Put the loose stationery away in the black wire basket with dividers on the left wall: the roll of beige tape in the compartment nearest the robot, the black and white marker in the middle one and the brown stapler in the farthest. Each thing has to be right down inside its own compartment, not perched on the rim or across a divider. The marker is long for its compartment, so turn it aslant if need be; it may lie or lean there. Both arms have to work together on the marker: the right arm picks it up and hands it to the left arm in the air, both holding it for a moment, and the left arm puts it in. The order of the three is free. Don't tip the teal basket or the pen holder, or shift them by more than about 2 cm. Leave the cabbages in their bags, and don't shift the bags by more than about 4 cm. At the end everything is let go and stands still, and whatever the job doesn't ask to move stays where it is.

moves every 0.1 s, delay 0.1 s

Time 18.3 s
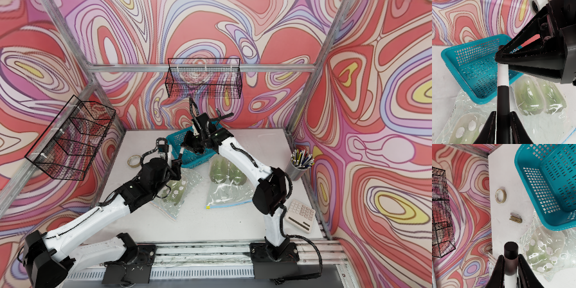C550 R461657376429563530567574502013 L459661358529544585595476480013

L501499499500500500487
L500499499500500500487
L500499500500500500487
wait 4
R499500500500500500533
R500500500500500500533
R500500500500500500525
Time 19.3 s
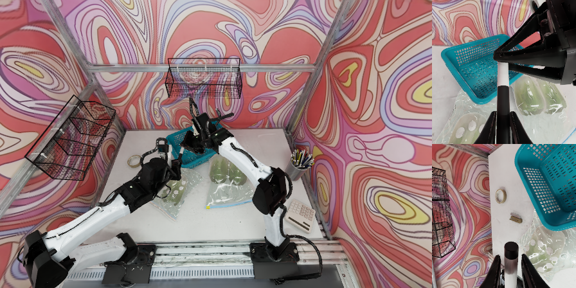C550 R461657376428563530567575502044 L459661358529544585595476480013

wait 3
R500502499
hold
hold
R515490493
R530478487
R554472482 L486491504499495499490
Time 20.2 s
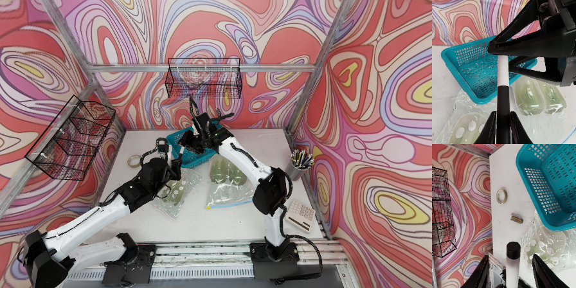C550 R462655375428562530566575502045 L459661358529544585595476480013

R572472479 L473483508497490499490
R572485477 L452470510496482497490
R562498478498498496500 L438461509495476496490
R534512481496496495500 L427460504493472496490
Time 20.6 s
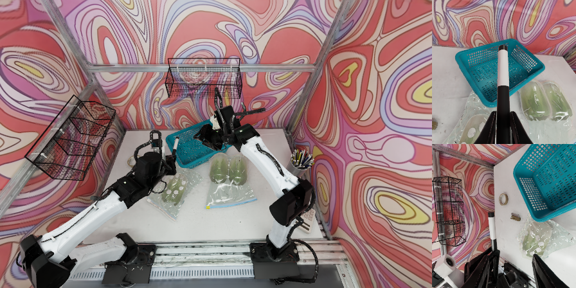C550 R485642372428559536563577502045 L448653362518546587597475494013

R515519487495495495500 L421462499491470497490
R503520490495495496500 L419465496489469497490
R501519493495497496500 L420471495486468497490
R501517494496498497500 L421478495483468497490
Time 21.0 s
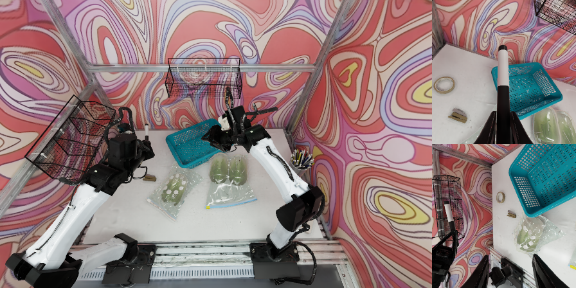C550 R489642370427560534564577503045 L423634365492548587592469526013

R501516495496498497500 L421483494481468496490
R502516495496498497500 L419489491481467494490
R501513495497498497500 L418494489480466493490
R501513495497498497500 L423509493480469490490
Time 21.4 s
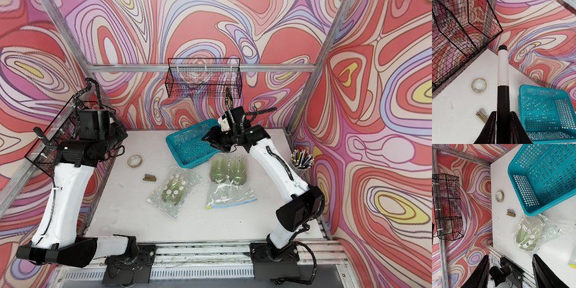C550 R489643370427560533564576502045 L395623367465559572574470560013

R501514495497498497500 L428521498480472488490
R502513496497498497500 L457527496483482489490
R502514496497498497500 L484523493488492492490
R502513496497498497500 L504514490493498495490
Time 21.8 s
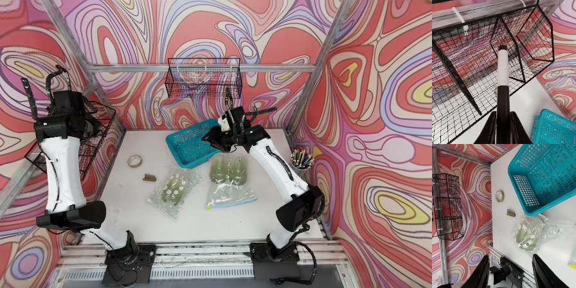C550 R489643369427560533564576502045 L375627369455572552554475581013

R501514495497498497500 L506505490497499497490
R501514495497499497500 L504501493
R501514495497499497500 L504500494
R502513496497499497500 L504499495
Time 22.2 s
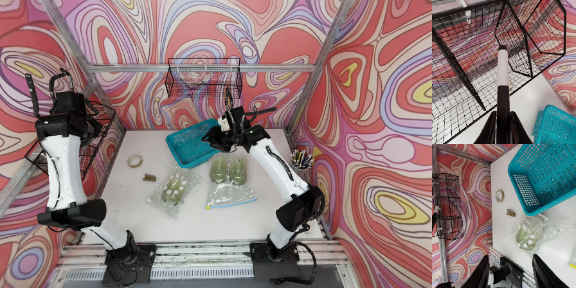C550 R489643369427560533565576502045 L375628367456574550553476581013

R502512497497499497500 L503500496
R502511496497499497500 L503500496
R502511496497499497500 L503499496
R502511496497499497500 L503499496
R502511497498499497500 L503499496
R502511497498499497500 L503499497
R502511497498499498500 L503499497
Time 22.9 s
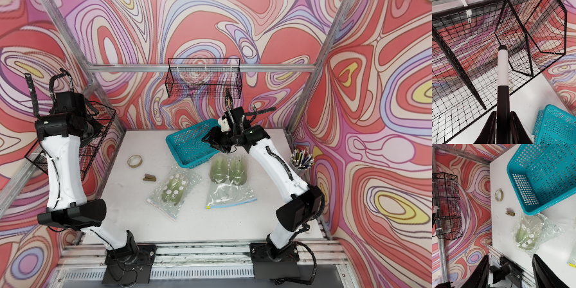C550 R489644369428561533565576502045 L376628367456575550553476582013

R502510497498499498500 L503499497
R502510497498499498500 L503499497
R501508497 L502499497
R501509497498499498500 L502499497
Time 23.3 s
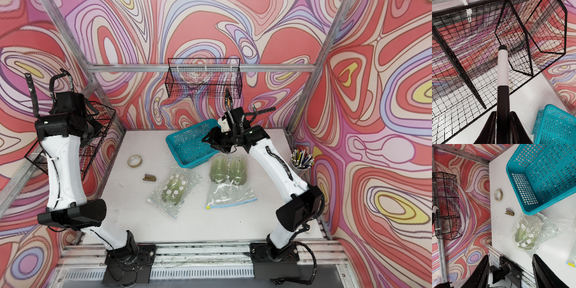C550 R489644369428561532565576502045 L376628367457575550553476582013

R501508497 L502499497
R501507497 L502499497
R501507497 L502499497
R501507498 L502499497
R501507498 L501499498
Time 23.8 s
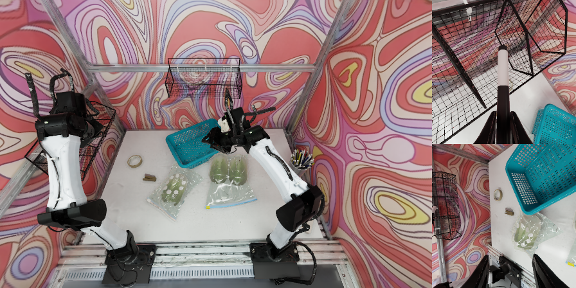C550 R489645369428561532565576502045 L376629367457575550552476582013

R501507498 L501499498
R501507498 L500498498
R501507498 L500498498
R501507498 L500498498
R501506498 L500498498
R501504498 L500498498
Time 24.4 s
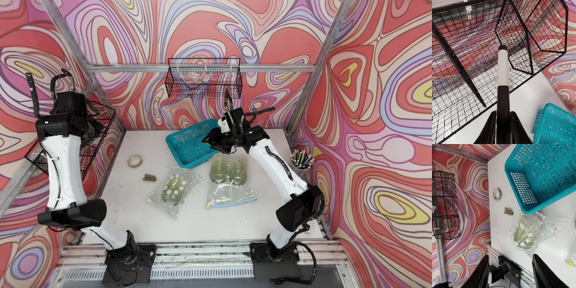C550 R489646369428562531566575501045 L376629367457575550552476582013

R500502499 L500498498
L500498498
L500498498
L500498498
L500498498
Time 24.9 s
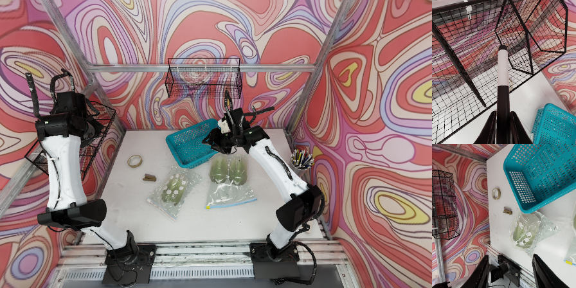C550 R489646368428563531566575501045 L376628367457575550552476582013

L499500499
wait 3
L490509508498498498490
L481518516496496496490
L473526523495495493490
